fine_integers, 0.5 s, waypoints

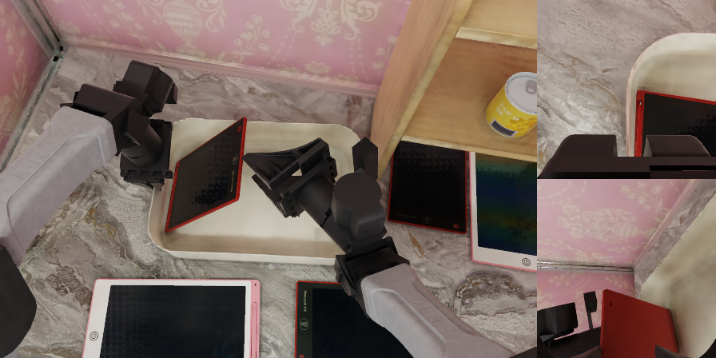R 461 72 155, 66 73 -18, -2 -22 -98, 58. L 439 242 66, 23 4 -97, 16 -99 0, 2. Camera 165 -6 775, 42 8 -91, 19 -98 1
46073,7201,15515,-17121,5271,-6288,5838,43878,24210,6608,-30897,-2477,-3697,234

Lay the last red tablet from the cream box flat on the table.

46049,6934,16814,-16839,5211,-6326,5815,43874,24196,6513,-30853,-2511,-3639,0
